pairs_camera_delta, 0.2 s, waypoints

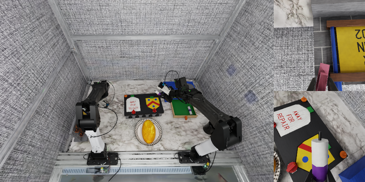R 178 30 831, -60 9 79, 47 -76 44, 19. L -360 99 855, -76 46 46, 4 74 -67, 19. Camera 889, 0 -63 -77

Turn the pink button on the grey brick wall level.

R: position x=+0 y=+0 z=+0 rotation rx=+0.0 ry=-0.1 rz=+0.0 grip=-19 | L: position x=-1 y=-1 z=+2 rotation rx=+4.0 ry=-0.3 rz=+0.3 grip=-9
